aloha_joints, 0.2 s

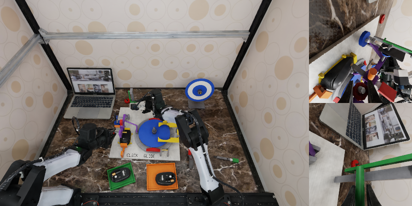R joints 28 135 94 17 -25 -70, 530 50 102, 53 76 -38, 61 -3 79, 19. L joints -17 75 23 18 14 -99, 324 167 92, 71 -46 -53, 59 -3 81, 23. Camera -135 -54 879, 65 0 -76, -1 -100 0
[-0.291, 1.302, 0.410, 0.323, 0.242, -1.720, 0.25, 0.491, 2.350, 1.640, 0.299, -0.442, -1.230, 0.20]

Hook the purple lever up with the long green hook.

[-0.291, 1.302, 0.410, 0.323, 0.242, -1.720, 0.19, 0.491, 2.352, 1.639, 0.303, -0.442, -1.231, 0.14]
